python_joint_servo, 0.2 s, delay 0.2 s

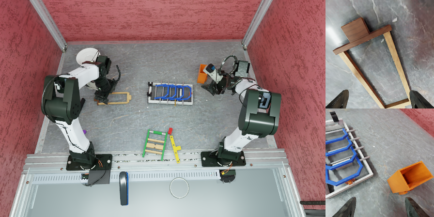R joints -12 90 48 -14 -44 -56, 371 -262 106, 54 59 -60, 80 -57 16, 71. L joints -10 105 69 -50 1 -79, 335 243 40, 6 -2 -100, 93 -36 6, 83. Camera -195 -17 917, 46 -2 -89, -3 -100 0
right.servo_j([-0.201, 1.563, 0.841, -0.236, -0.763, -0.985])
right.gripper.move(0.071)
left.servo_j([-0.179, 1.837, 1.213, -0.871, 0.012, -1.376])
left.gripper.move(0.083)

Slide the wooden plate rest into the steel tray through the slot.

right.servo_j([-0.121, 1.772, 1.099, -0.713, -0.753, -1.403])
right.gripper.move(0.070)
left.servo_j([-0.114, 1.728, 1.114, -0.745, 0.057, -0.933])
left.gripper.move(0.084)
